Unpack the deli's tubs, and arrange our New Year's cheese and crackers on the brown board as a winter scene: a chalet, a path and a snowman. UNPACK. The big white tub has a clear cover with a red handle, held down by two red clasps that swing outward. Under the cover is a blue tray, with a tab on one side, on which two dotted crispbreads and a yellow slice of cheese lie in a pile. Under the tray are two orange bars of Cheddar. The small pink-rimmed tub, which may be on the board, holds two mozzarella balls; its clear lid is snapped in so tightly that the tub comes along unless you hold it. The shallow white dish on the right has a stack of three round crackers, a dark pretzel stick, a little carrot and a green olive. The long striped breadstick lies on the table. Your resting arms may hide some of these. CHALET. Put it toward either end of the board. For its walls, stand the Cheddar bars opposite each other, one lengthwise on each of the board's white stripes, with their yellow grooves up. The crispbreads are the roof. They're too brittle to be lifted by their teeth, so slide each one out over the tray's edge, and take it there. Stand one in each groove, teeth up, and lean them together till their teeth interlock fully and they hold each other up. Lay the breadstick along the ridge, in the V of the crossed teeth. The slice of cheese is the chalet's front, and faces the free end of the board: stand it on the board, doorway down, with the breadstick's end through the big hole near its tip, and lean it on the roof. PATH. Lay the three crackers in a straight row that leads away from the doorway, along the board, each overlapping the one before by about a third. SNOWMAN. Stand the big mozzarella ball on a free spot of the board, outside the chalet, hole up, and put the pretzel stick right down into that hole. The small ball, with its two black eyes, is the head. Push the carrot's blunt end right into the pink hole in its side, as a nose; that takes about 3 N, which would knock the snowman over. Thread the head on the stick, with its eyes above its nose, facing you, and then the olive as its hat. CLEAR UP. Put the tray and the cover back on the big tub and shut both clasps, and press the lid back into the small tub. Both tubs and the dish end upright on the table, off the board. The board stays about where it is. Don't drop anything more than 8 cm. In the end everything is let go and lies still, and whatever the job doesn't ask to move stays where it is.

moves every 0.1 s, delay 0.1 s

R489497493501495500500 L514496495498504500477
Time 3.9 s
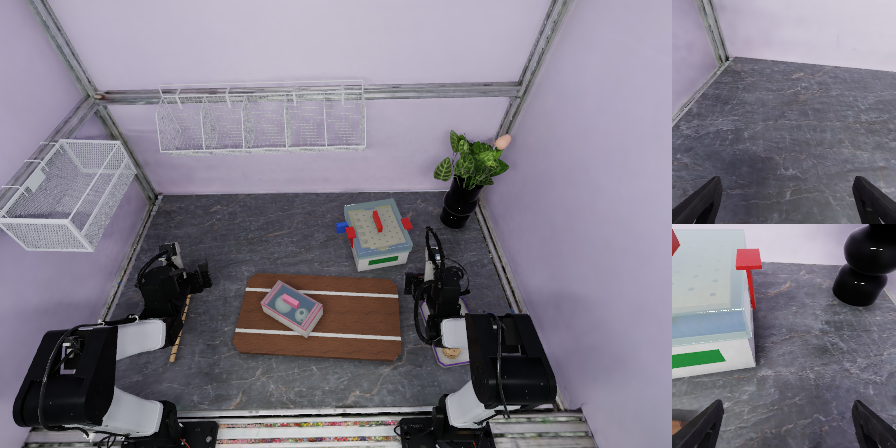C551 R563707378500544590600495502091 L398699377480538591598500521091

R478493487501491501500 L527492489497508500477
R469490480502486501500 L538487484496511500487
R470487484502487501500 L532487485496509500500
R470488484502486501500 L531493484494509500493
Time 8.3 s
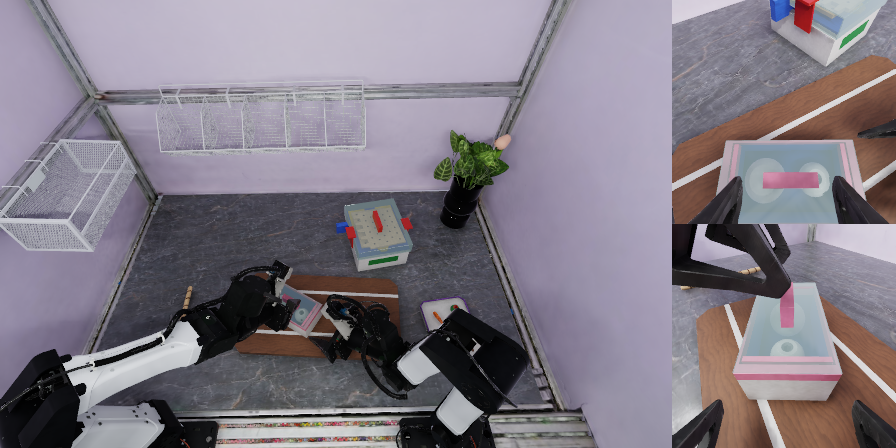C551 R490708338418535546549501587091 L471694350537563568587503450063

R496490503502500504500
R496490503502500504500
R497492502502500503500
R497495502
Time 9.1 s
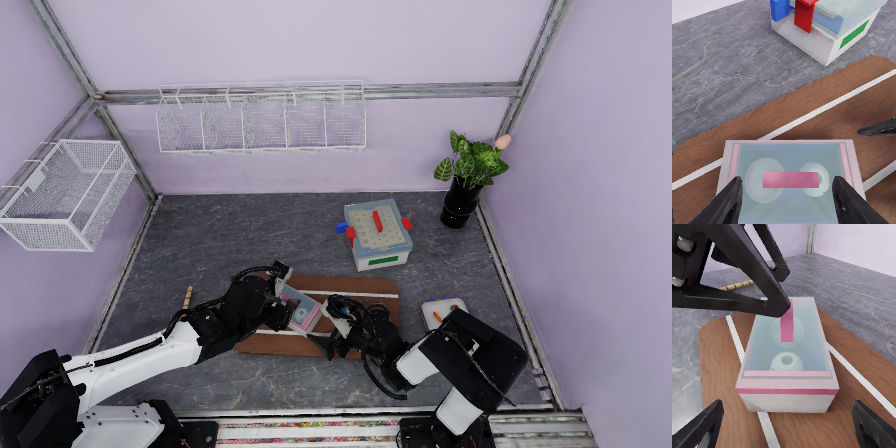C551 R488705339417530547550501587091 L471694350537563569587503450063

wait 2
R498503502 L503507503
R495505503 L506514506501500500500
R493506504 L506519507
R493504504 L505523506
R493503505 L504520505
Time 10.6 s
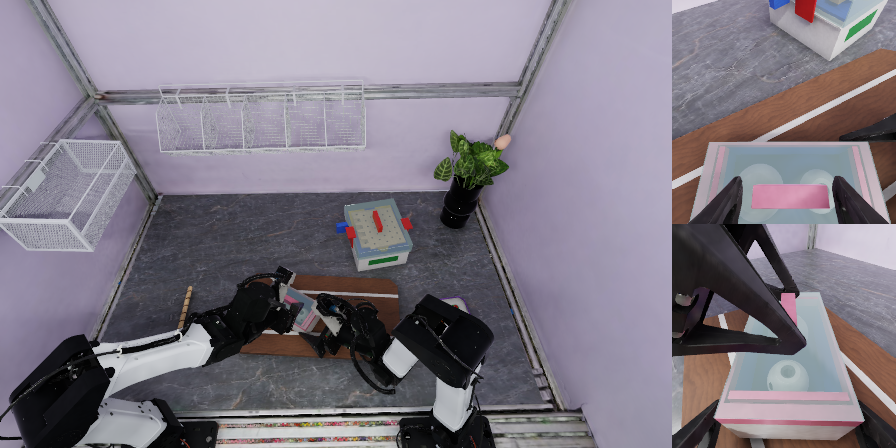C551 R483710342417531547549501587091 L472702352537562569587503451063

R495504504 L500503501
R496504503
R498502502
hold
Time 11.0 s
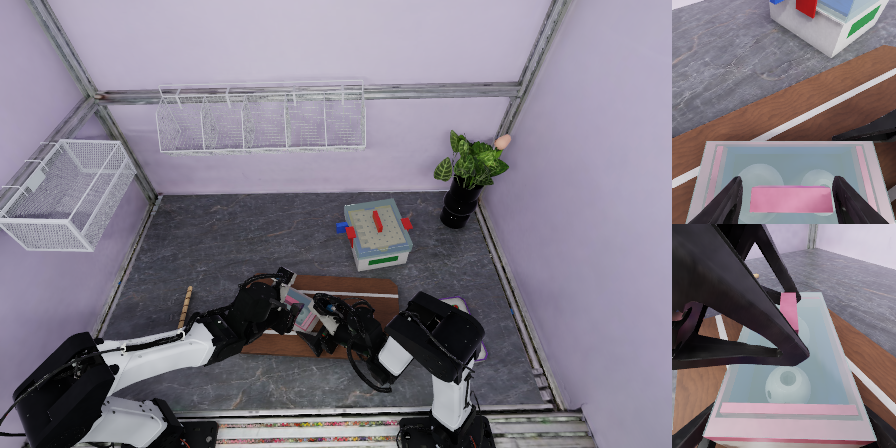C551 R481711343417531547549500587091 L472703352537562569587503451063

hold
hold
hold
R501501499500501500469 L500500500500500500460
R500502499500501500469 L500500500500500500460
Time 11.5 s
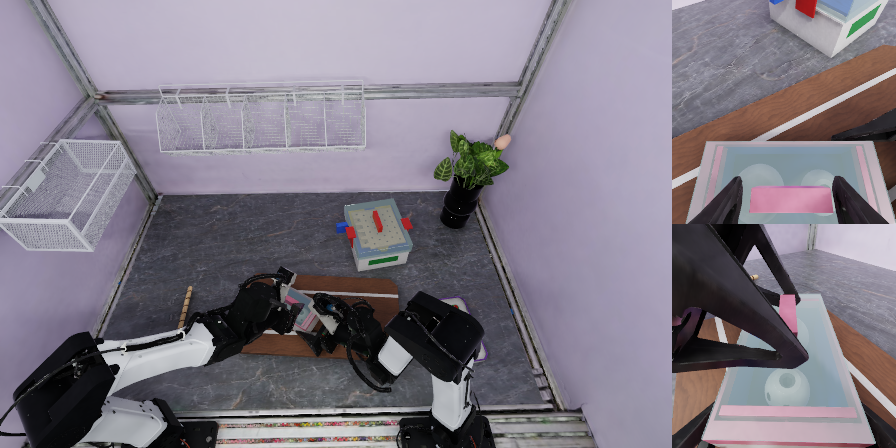C551 R481711343417530547550500587084 L472703352537562569587503451054

R501503499500501500460 L499500500500500500460
R501503499500500500460 L500500499500500499460
R501503498500500500460 L500500499500500499460
R501503498
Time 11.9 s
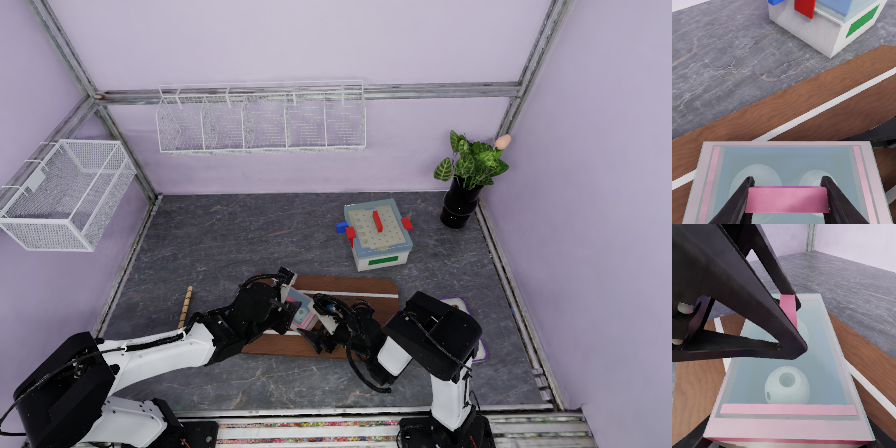C551 R481711343417530548550500586078 L473703352537562569587504450046

R501503498
R501503498
R501504498
R501504498
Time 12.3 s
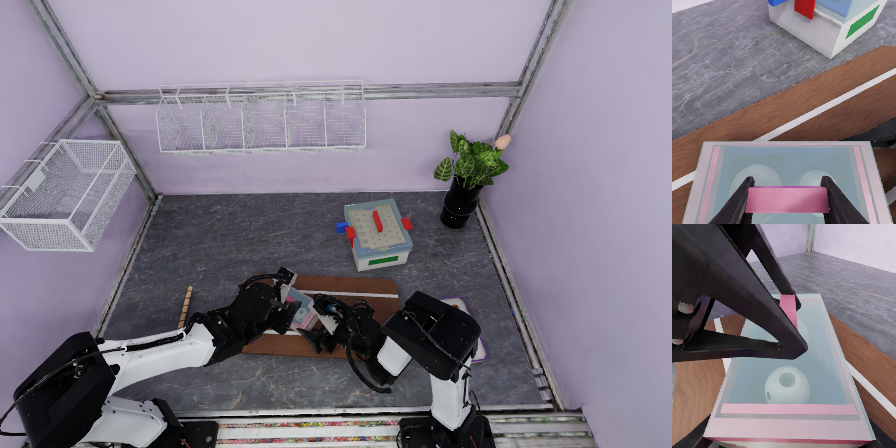C551 R481711343417529548550500586078 L473703352537562570587504450046

R501503498 L500496499
R501504498 L500490499
R501504498 L500485499
R501503498 L500480499
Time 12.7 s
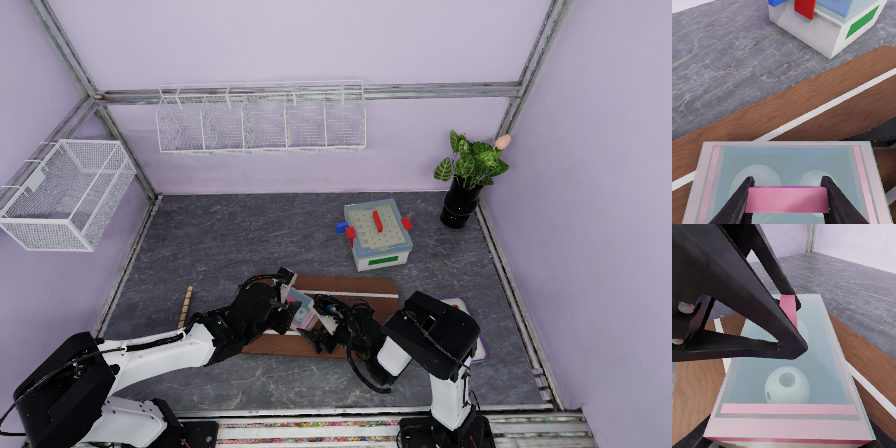C551 R481711343417529548550501586078 L472703352537562569587504450046

R502504498 L501475501
R503504500 L502471502
R504504501 L503467503502500498490
R504504501 L504465504503500497490
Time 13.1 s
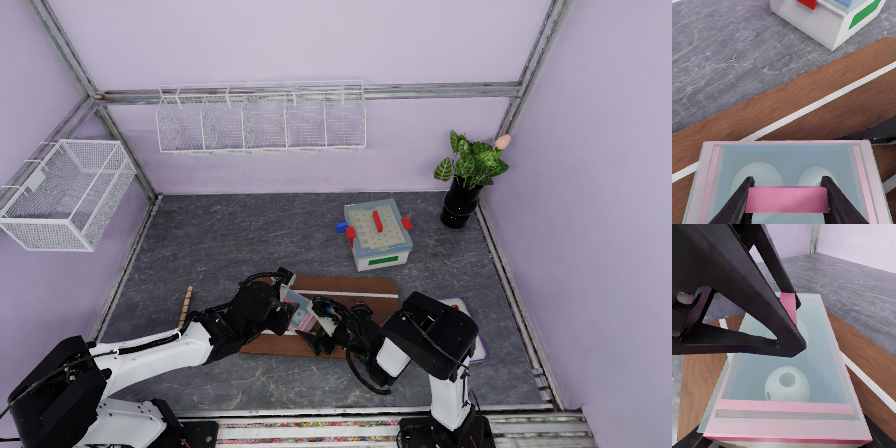C551 R480711342416529547549501587078 L471702350535565567587505451046

R504503501 L504469505503500497490
R504503501 L503476503502500498490
R503503501 L502479502
R503503501 L502477503
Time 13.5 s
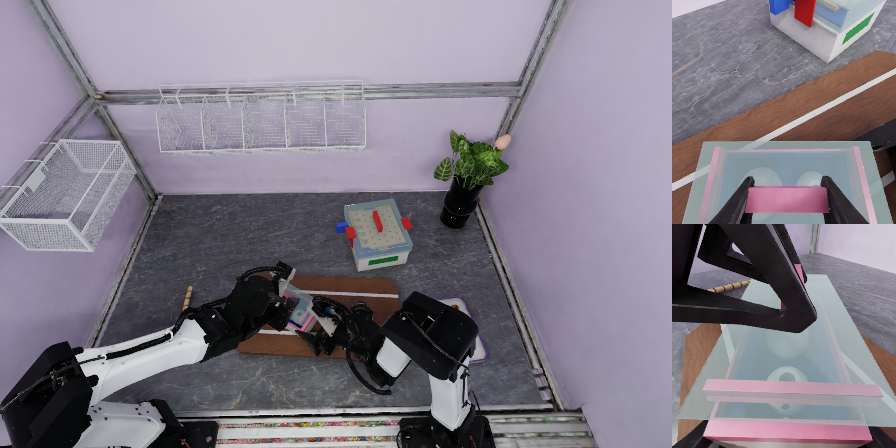C551 R480711342416529547549501587078 L472697351535564568587504451046

R503503501 L503474504503500497490
R503503501 L504475504503500497490
R502503500 L503479504503500497490
R502503500 L503481504503500497490
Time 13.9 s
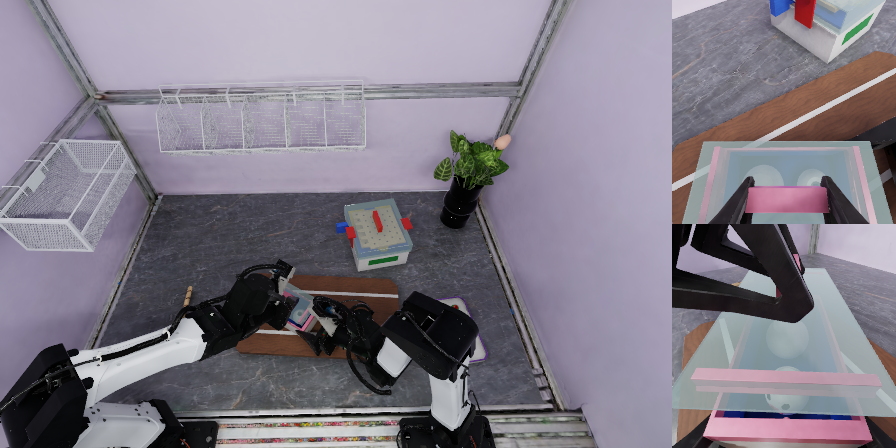C551 R480711342416528547549501587078 L472695351535565567587504450046

R502503500 L503481503503500497490
R502503500 L503481504503500497490
R502503500 L503481504503500497490
R501503500 L503483504503500497490
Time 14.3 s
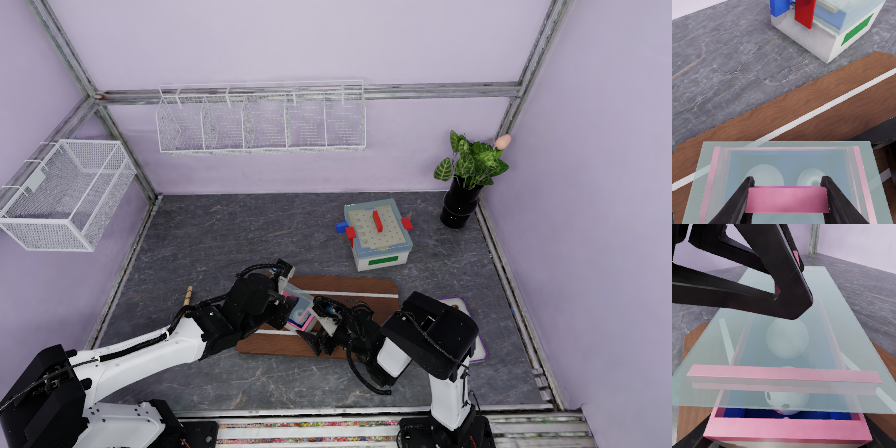C551 R480711342416528547549501587078 L472694351535565568587504450046

R501503500 L502489502502500498490
R501503500 L501496501
R501503500
R501503500
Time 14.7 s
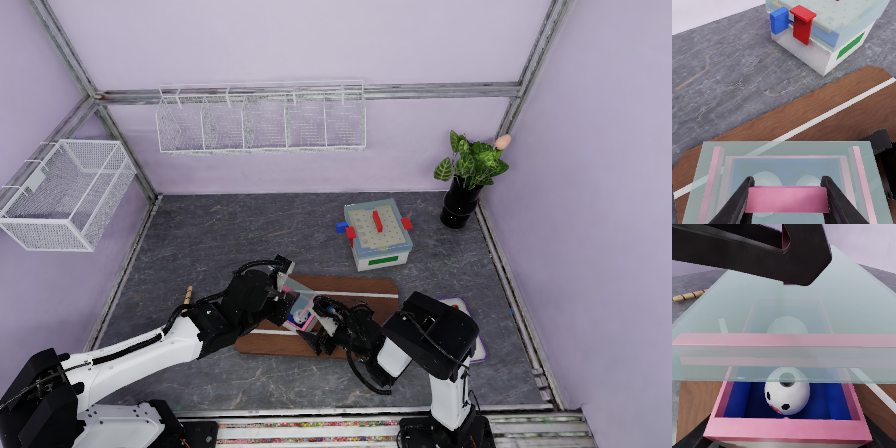C551 R480711342417529547549501587078 L472690352537562569587504451046

R501503500
R501503500
R501503500
R501503500
R501503500
R501503500
R501502500 L486498504500498500490
R500502500 L471495508499495501490
L461493510499494501490
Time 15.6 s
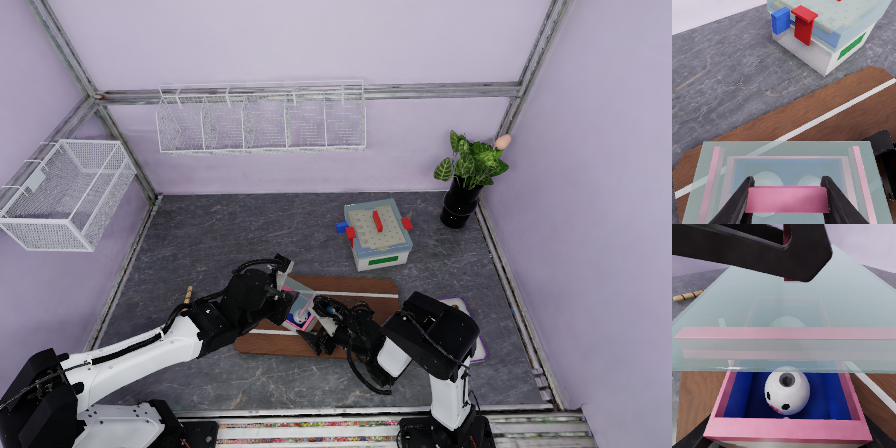C551 R480711342417529547549501587078 L471690353536562570588503452046

R500502499 L458491508499494502490
L459493506499496502490
R500501499 L461496505498497503490
R500501499499500499514 L461496505498497503490
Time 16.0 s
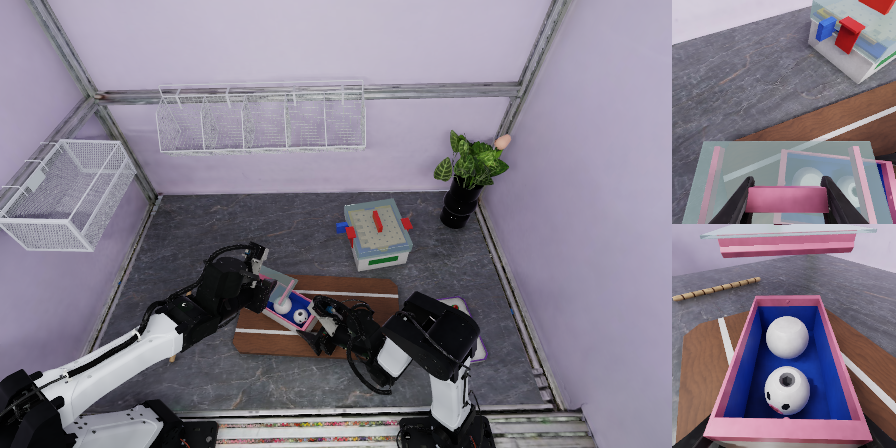C551 R480711342417529547549501587078 L456686358528562573592503462046

R500500499499500499514 L462496505498497503490
R499500499499500499513 L464493505499498502490
R500479495503497504500 L463492506499498501490
R503462492505496507500 L463492507500498501490
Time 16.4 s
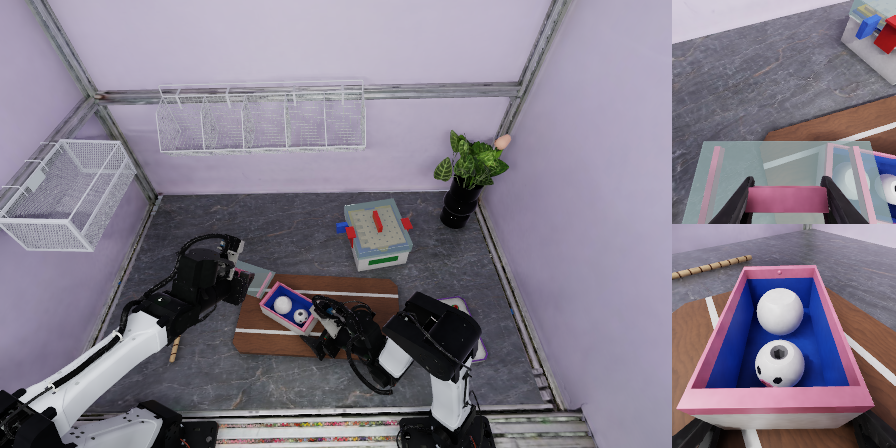C551 R483716342421537548552501585090 L444685360522564574595504469046

R507455489505496508500 L465494506500498501490
R503451489504496509494 L466496506500499501490
R500455489502496508494 L465498506500499501490
R499461488499496507495 L466498507500499501490
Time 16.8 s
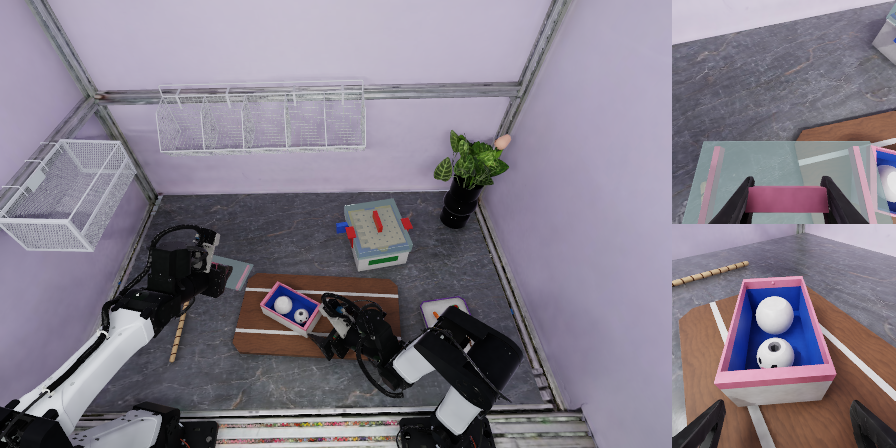C551 R489709340422538550555501584087 L428683364515565575597504477046

R498469488492498507479 L481499504
R497475488485501507479 L497500502500503500490
R494478490480503507476 L505503500500505500490
R489474493478504508486 L506504499499504500490
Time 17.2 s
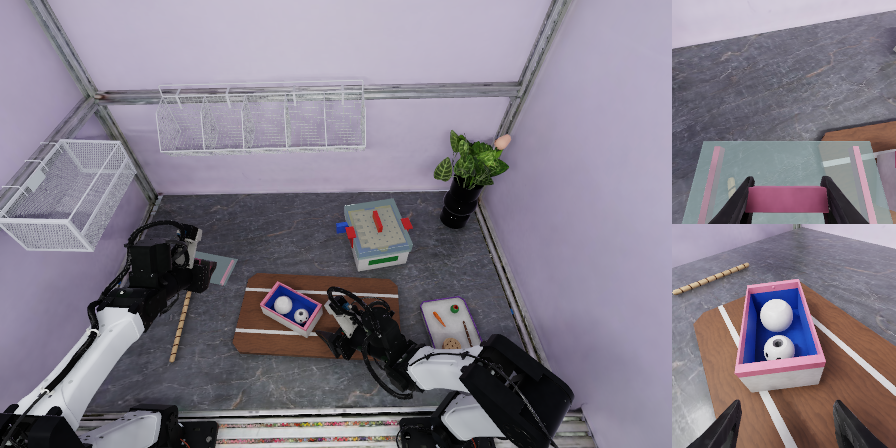C551 R493705337424544549558509581062 L419681366512564576598504481046

R485470497478506509492 L505504499499503500490
R483470498478507509500 L505504499499503500490
R482471498478508508500 L503503500
R480470498479508508500 L502503500
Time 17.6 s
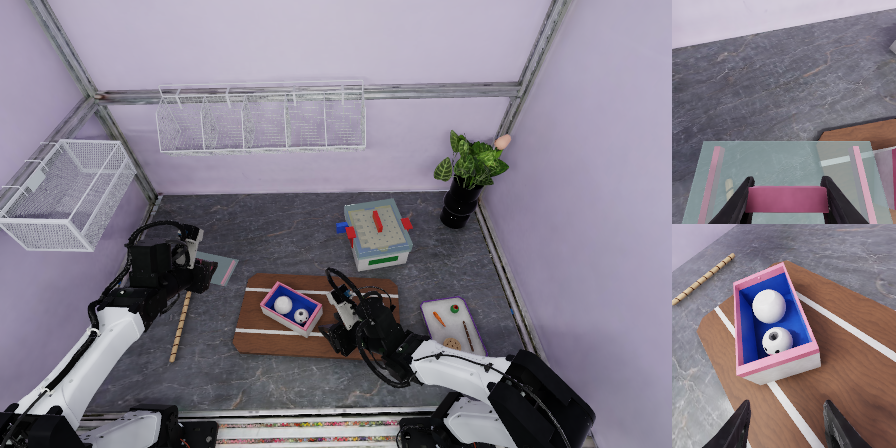C551 R494704336430556544566527570052 L420682365513564576598504479046

R479468500480510509500 L501502500
R478468501480510509500
R477470502480511508500
R476472502480512507500
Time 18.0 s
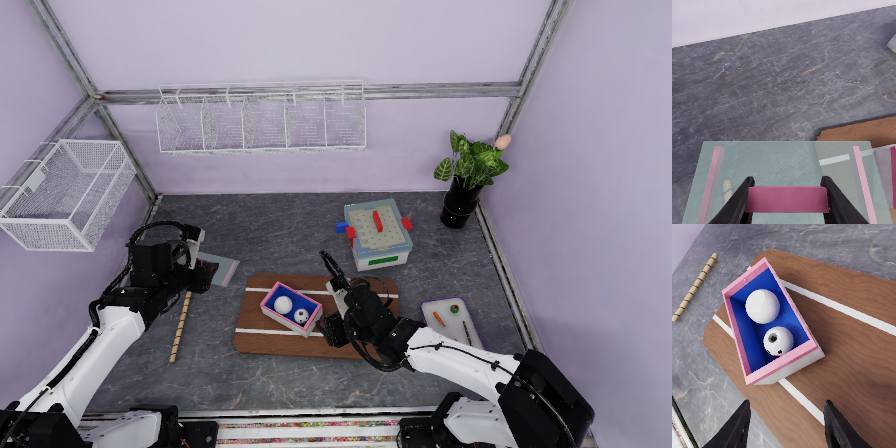C551 R493701336436565540574539555052 L421682365514564575597504478046

R474473502480513506500
R474473503481514506500
R473473505482515506500
R473473505482515506500
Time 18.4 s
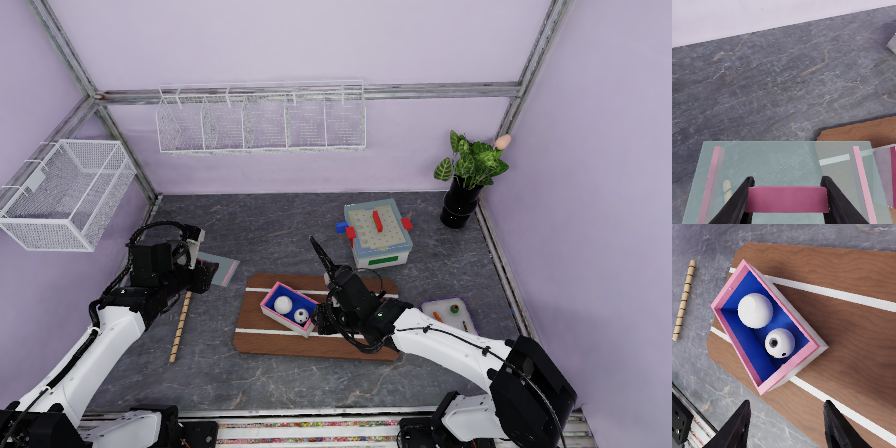C551 R491698337446577533584546530052 L421682365514564575597504478046

R472473506483516505500
R471473507483516504500
R470474507484517504500
R470476506485518503500
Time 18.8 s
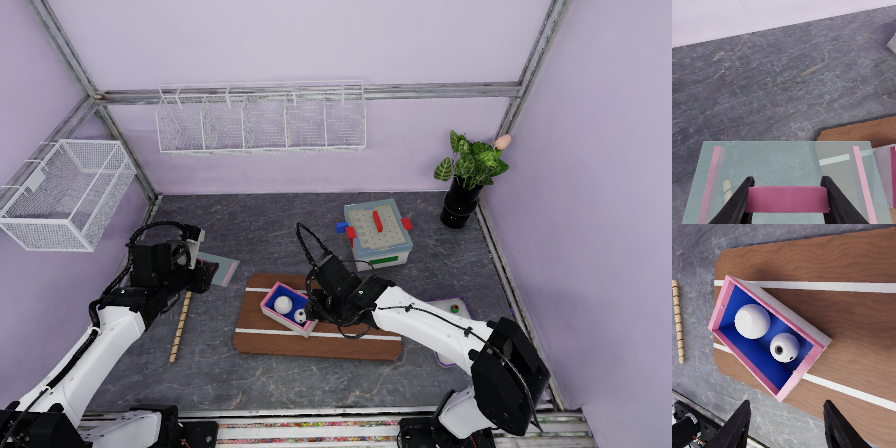C551 R487695339455585527589545505052 L421682365514564575597504478046

R470477506485519502500
R469478507486519501500
R466478510486520501500
R465479511487520500500
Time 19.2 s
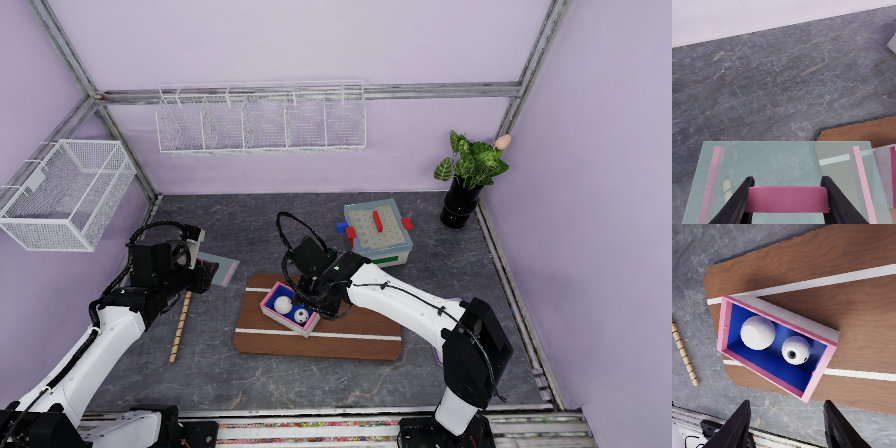C551 R482691343466592521590538480052 L421682365514564575597504478046

R463484511487520499500
R464489511488520498500
R469505507491515500500
R474516502494510501500
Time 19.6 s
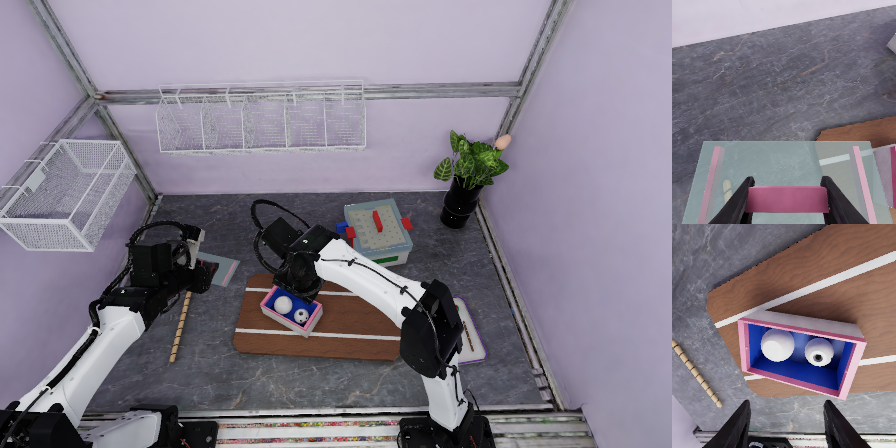C551 R475689349476596515586528458052 L421682365514564575597504478046

R479521499497506503500
R476513501500503505500
R474511502501501507500
R472509504503500508500
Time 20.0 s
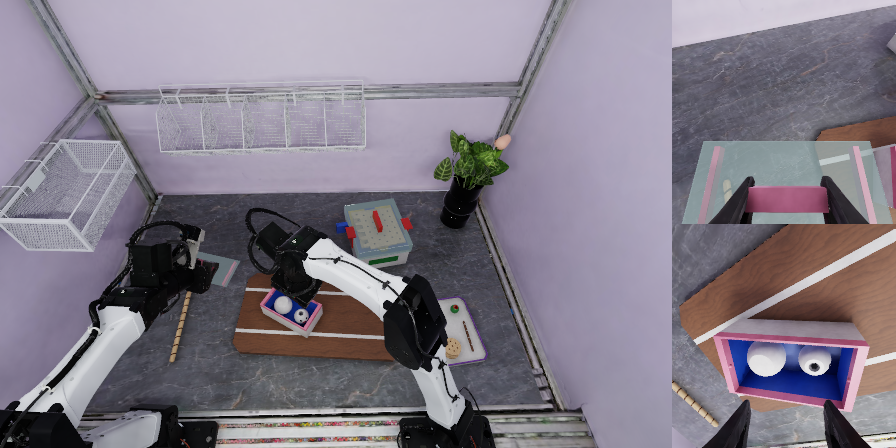C551 R475696348483598511584520450052 L421682365514564575597504478046

R472510504503499509500
R472509504503499509500
R471507505503499509500
R470506505503499509500
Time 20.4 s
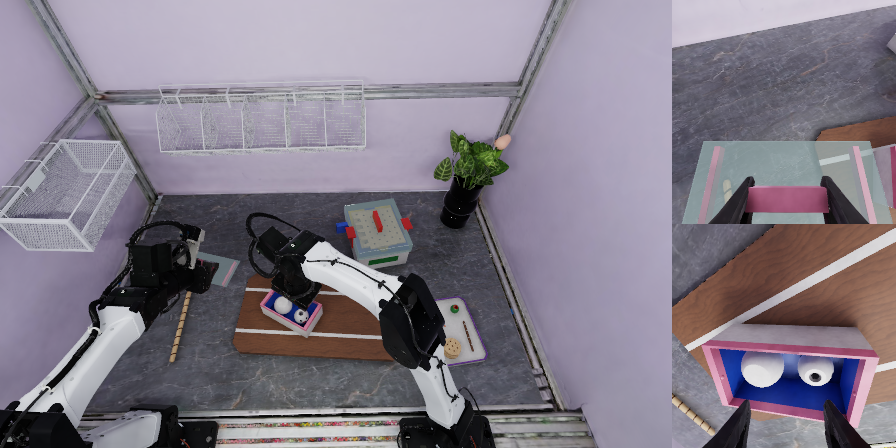C551 R474700348483598511584520449052 L421682365514564575597504478046

R471506505503499509500
R472506504503499509500
R473504503503499509500
R473501502503499509500
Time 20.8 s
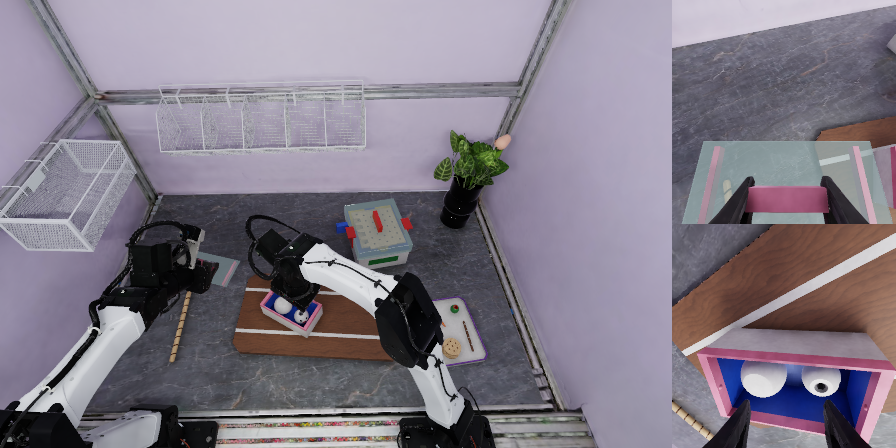C551 R474703349483598511584520449052 L421682365514564575597504478046

R473498502503498509500
R474497502503498509500
R474497502503498508500
R475497501503498508500
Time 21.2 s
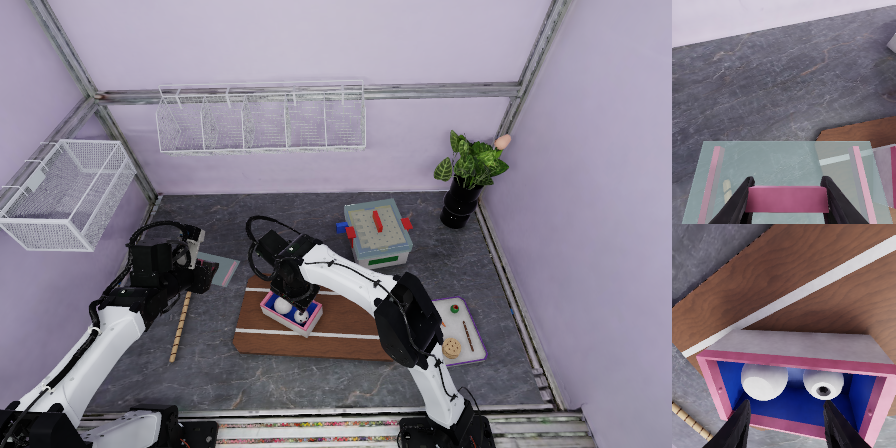C551 R473703349483598511583521449052 L421682365514564575597504478046

R477497501502499508500
R482495503502499507500
R488495504501500506500
R493495504501500504500
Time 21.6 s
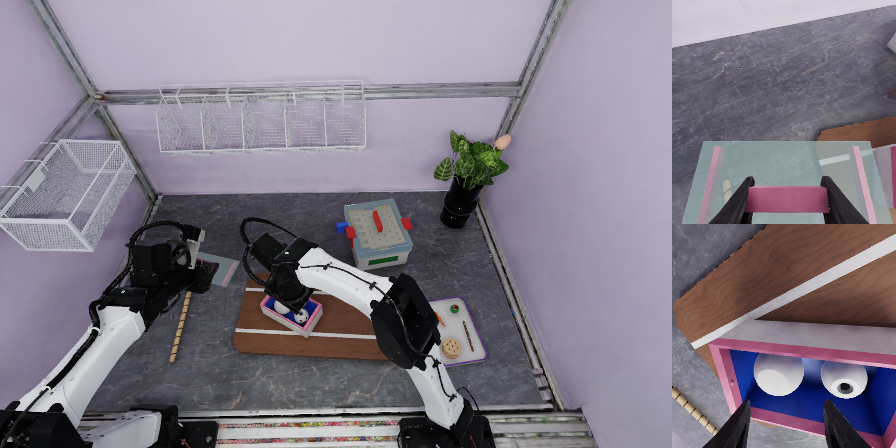C551 R468704349478597513583525451051 L421682365514564575597504478046

R496496502
R498497502
R500498501
hold
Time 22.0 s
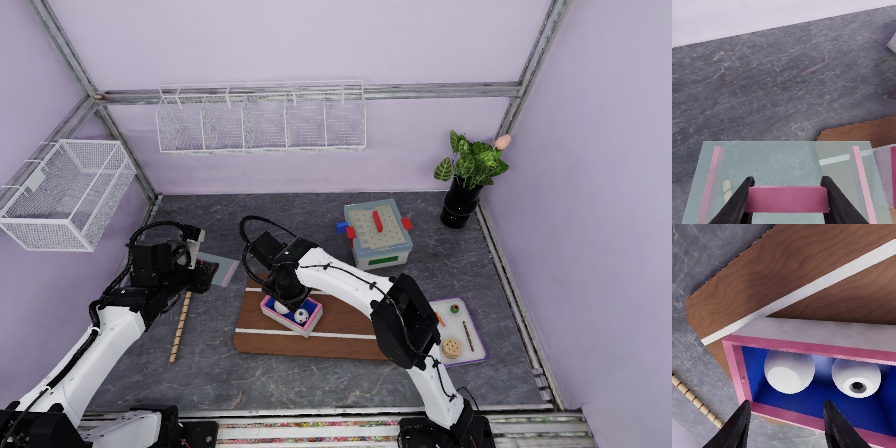C551 R467703349475596513582528451051 L421682365514564575597504478046

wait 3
R500507500
R499514500
R498519501499500499500
R499524500
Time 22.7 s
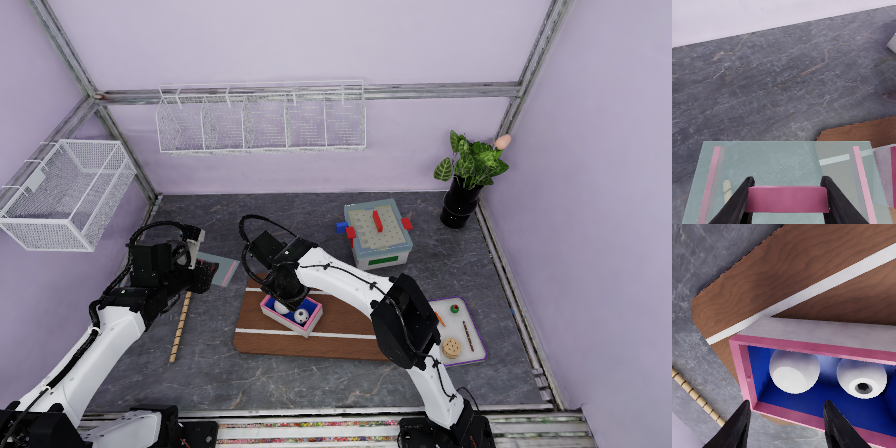C551 R466703350474596514582530451051 L421682365514564575597504478046

R500522499498500497500
R501520498
R501517498
R501516498
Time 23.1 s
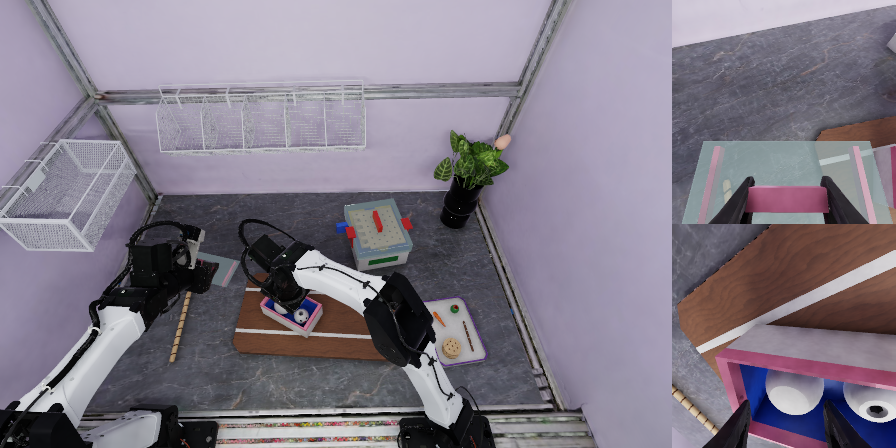C551 R465707351475596513582528451051 L421682365514564575597504478046

R501517498
R501518498
R501520498
R501518497
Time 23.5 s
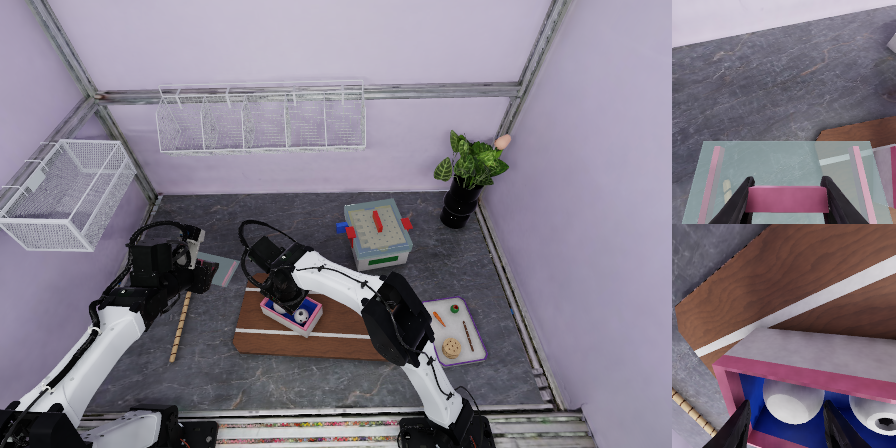C551 R464709351475596514582529451051 L421682365514564575597504478046

R502514497
R502510497
R502508497
R502508496
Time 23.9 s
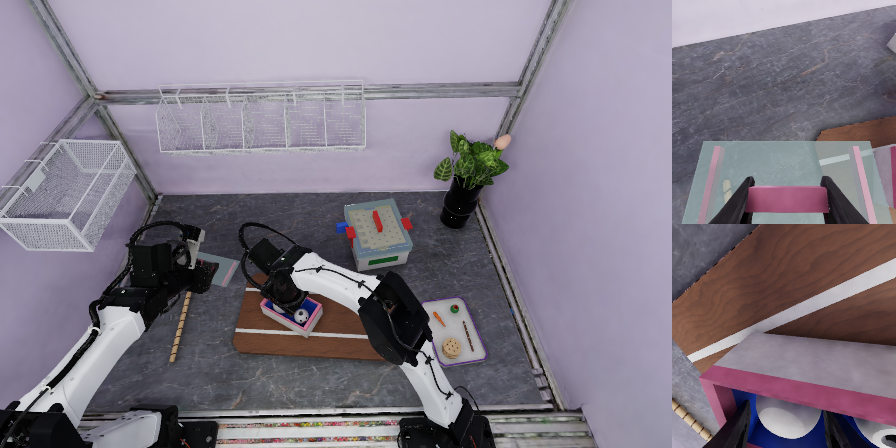C551 R464711351475596513582528451051 L421682365514564575597504478046

R502508497
R502508497
R502505497
R501503497
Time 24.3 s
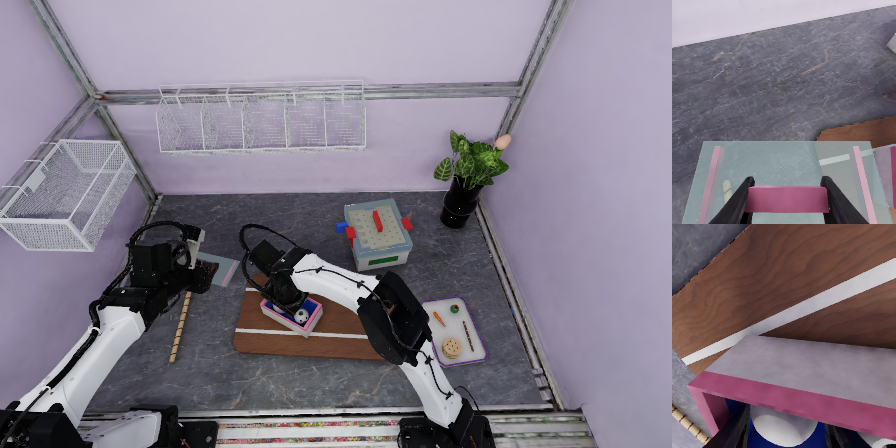C551 R464713351476596513582527450051 L421682365514564575597504478046

R501501498
R501501498
hold
hold
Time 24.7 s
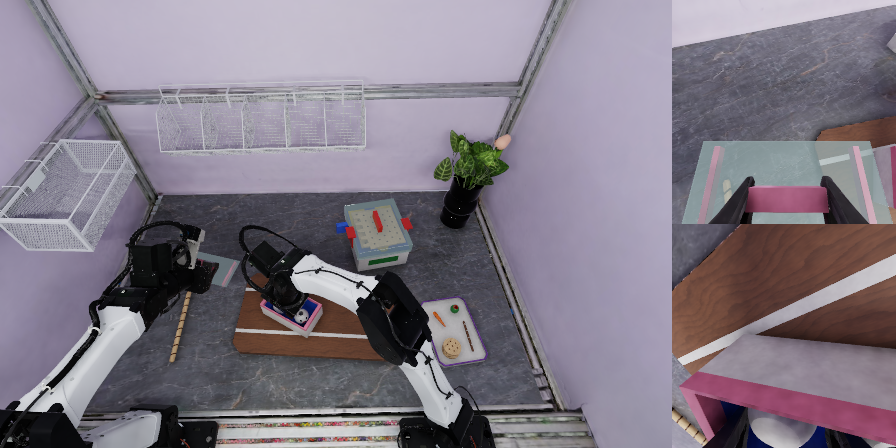C551 R464713351476596513583527451051 L421682365514564575597504478046

hold
R501500499500500500460
R501500500500500500460
R501500499500500499460
R501500499500500499460
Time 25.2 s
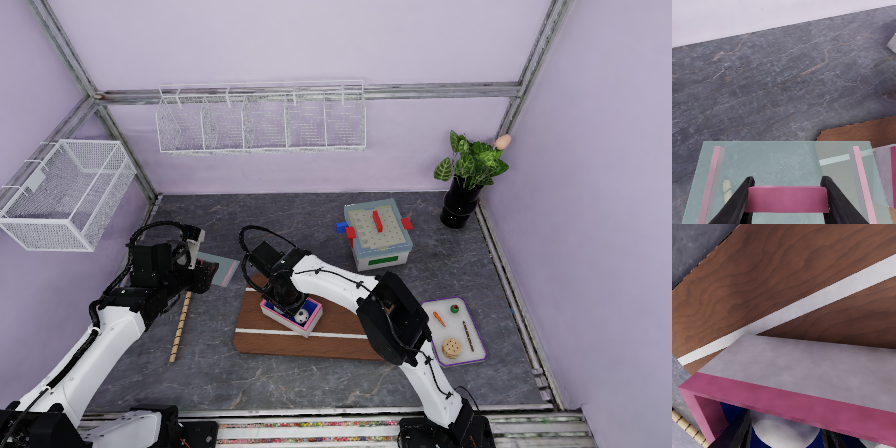C551 R464713351476596513583527451047 L421682365514564575597504478046

R501500499500500499460
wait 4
R503493499
R504486499
R505479498
R505472498
R503464500
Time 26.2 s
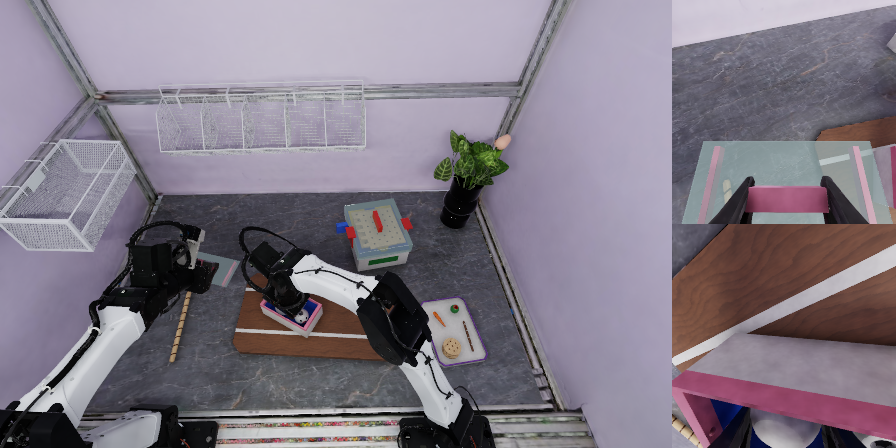C551 R466713349479597511583524450047 L421682365514564575597504478046

R500456503503501504490
R498450505504501505490
R498448505505501505490
R498440505505500505490
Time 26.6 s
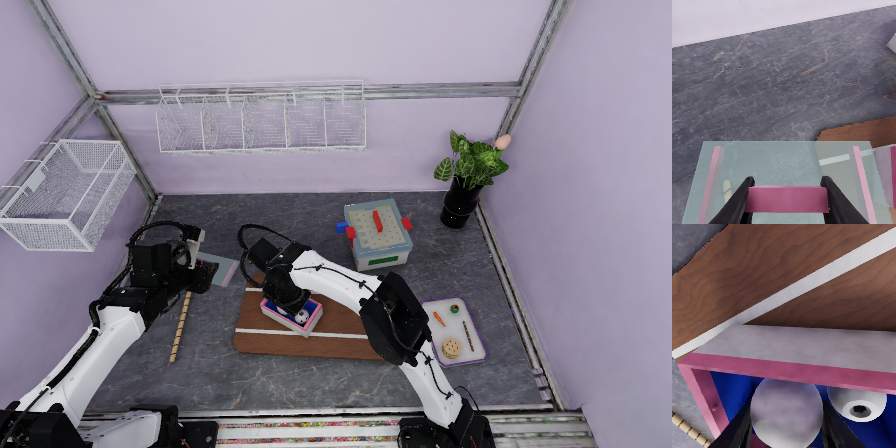C551 R467709348481598509584521449047 L421682365514564575597504478046

R500435504505500505490
R505432500505501505490
R512436495504501504490
R524445486502503503490
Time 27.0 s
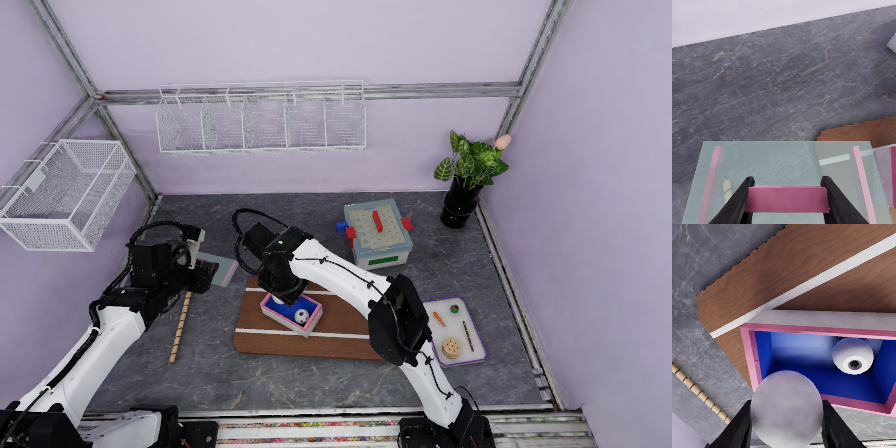C551 R466696349479597510583523450047 L421682365514564575597504478046

R530448482503504503490
R535451479503505504490
R536455478504506503490
R535460478503506503490
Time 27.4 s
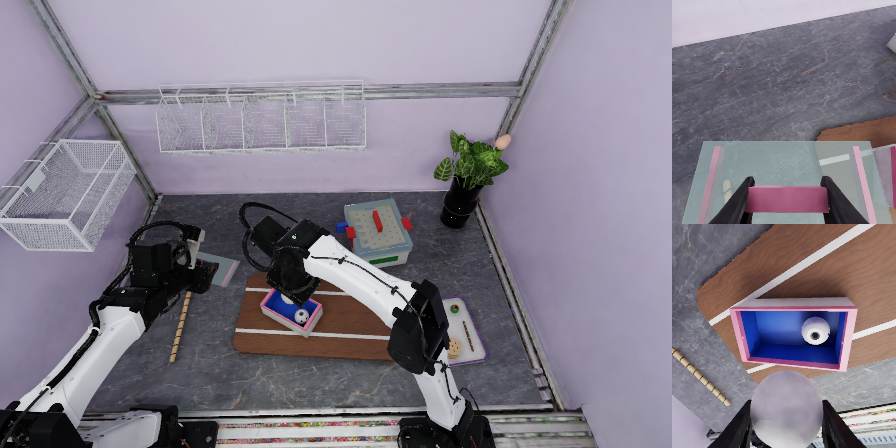C551 R475684343480597510582523447047 L421682365514564575597504478046

R535463479503506503490
R525471486503504503490
R527473485503505503490
R529474484504506503490
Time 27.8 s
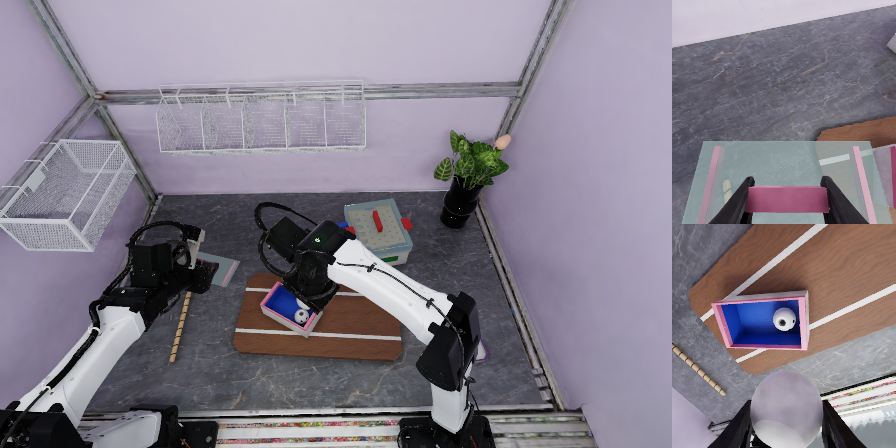C551 R485677336480597511579523443047 L421682365514564575597504478046

R535474479503507503490
R537482479504509504490
R537492479504510504490
R536504480504512503490
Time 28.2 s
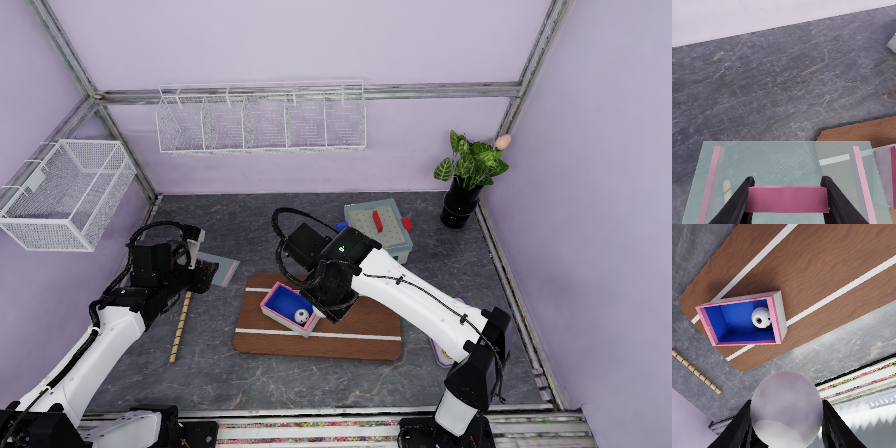C551 R495674329482598512576522439047 L421682365514564575597504478046

R523515491505512504490
R511523500506511506490
R503526507506511507490
R495528513507510508490
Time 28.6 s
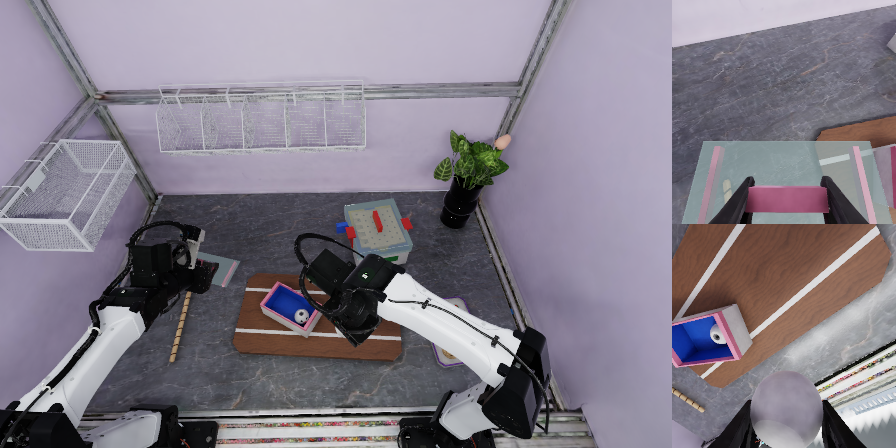C551 R506684322487598512570518431047 L421682365514564575597504478046

R489526518508509508490
R486527520508509509490
R486515520508507509490
R487518519507506508490
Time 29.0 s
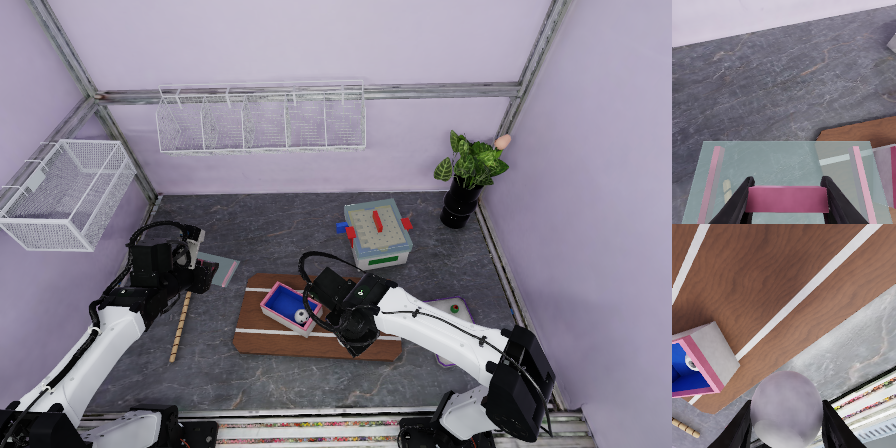C551 R506697322487598514565519426047 L421682365514564575597504478046

R487519519507506507490
R489522517506505505490
R491513516506504505490
R490508515506503505490
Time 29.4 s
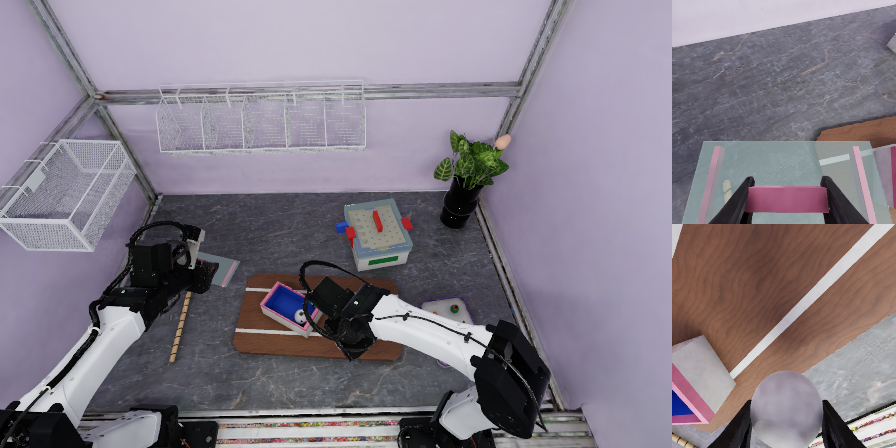C551 R505705324486598515562521424047 L421682365514564575597504478046

R491505515506503505490
R493508513505503504490
R495506511504502504490
R495504510504502504490
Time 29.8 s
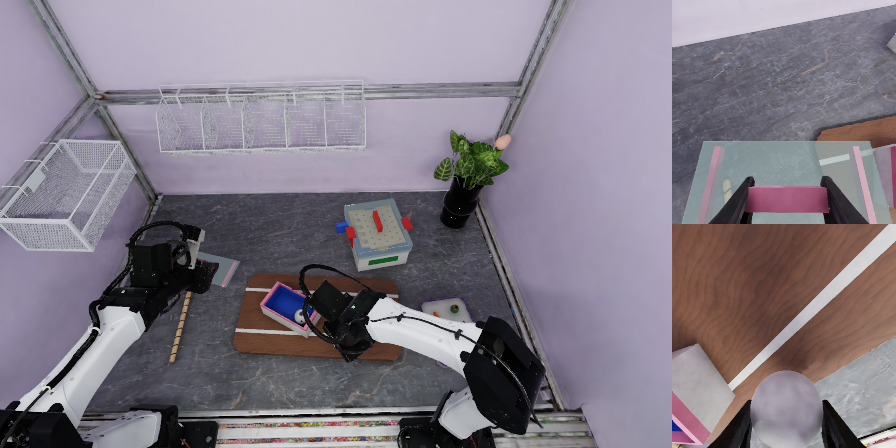C551 R504710325485597517560523424047 L421682365514564575597504478046

R494502511504502504490
R494502511504502504490
R495504510504502503490
R496504510504501503490
